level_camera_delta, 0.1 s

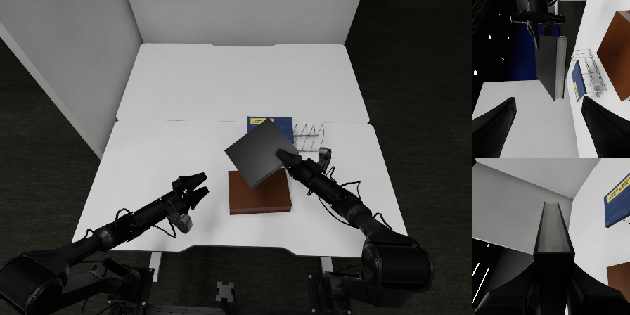R 125 681 452, -68 4 73, 27 94 19, 27. L -108 693 360, 82 3 57, -5 100 1, 79. Camera 964, -2 84 55, 100 2 0

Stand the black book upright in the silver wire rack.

R521500513508502489473 L513516524498509509508
